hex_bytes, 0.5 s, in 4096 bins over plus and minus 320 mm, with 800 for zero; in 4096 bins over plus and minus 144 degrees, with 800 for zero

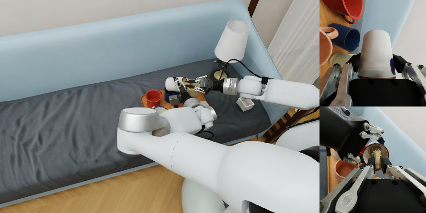R 132 756 632, -86 35 36, 13 -54 83, 18. L 84 781 657, -29 31 91, -32 -92 21, 75. Camera 974, 0 84 55, 100 0 0

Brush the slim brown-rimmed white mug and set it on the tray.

7FE805897800800800FFF8017FF801800800800A80
